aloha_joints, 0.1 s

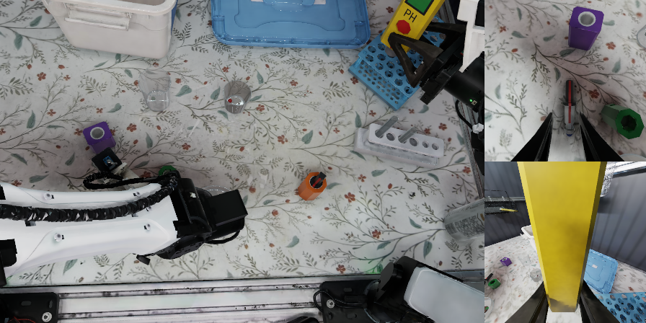R joints -24 71 37 19 -66 -12, 351 -291 250, 74 66 -11, 66 -75 -3, 35. L joints -70 107 58 -56 -32 -114, 168 98 25, 43 36 -82, 64 -77 0, 36. Camera -1 3 694, 34 -12 -93, -4 -99 11
[-1.228, 1.870, 1.021, -0.971, -0.557, -1.994, 0.38, -0.422, 1.243, 0.647, 0.333, -1.144, -0.213, 0.37]

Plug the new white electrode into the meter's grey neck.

[-1.216, 1.899, 1.009, -0.911, -0.562, -1.969, 0.39, -0.422, 1.243, 0.647, 0.333, -1.144, -0.213, 0.00]
